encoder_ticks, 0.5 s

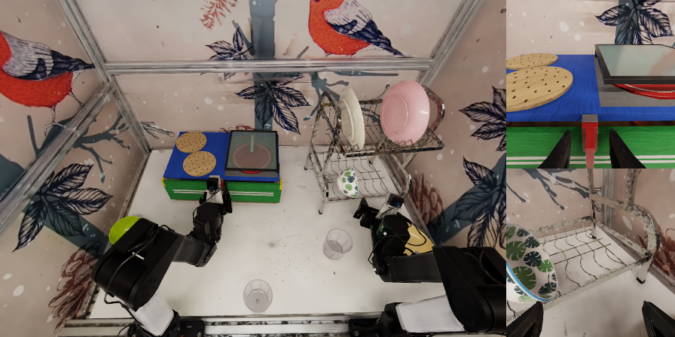R joints -2 86 11 62 18 8, 350 -365 111, 91 -33 -24, -36 -93 -7, 90. L joints -26 100 27 67 -22 -2, 412 178 153, 100 -5 -9, -5 -100 -1, 35. Camera -48 61 797, 64 0 -77, -1 -100 -1
2028,3031,2172,2751,2249,2141,90,1753,3180,2361,2816,1794,2027,35

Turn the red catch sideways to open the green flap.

2028,3031,2172,2751,2249,2141,90,1753,3180,2361,2815,1794,2027,25
